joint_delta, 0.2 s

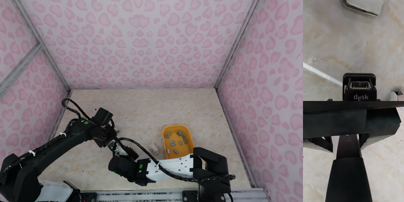R joints 78 97 56 -2 41 12, 197 87 138, 76 40 -52, 59 -75 28, 38. L joints -30 80 60 -50 1 -72, 264 148 127, 26 -19 -95, 63 -71 31, 40. Camera -116 -56 890, 64 -1 -77, -2 -100 0

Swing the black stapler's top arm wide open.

R499496497502498497462 L499496502502498499460
